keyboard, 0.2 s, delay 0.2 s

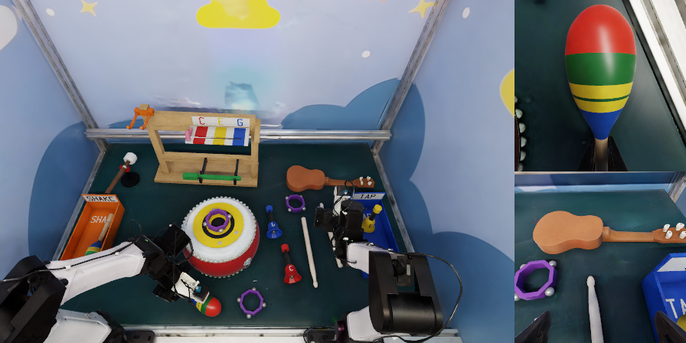R 259 812 508, 3 53 84, 100 -1 -3, 95. L -193 870 260, 33 93 -16, -43 0 -90, 12. Camera 893, 1 77 64, 100 -1 0

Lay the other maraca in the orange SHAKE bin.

L> a13 r13 w4 q3 j1 x12
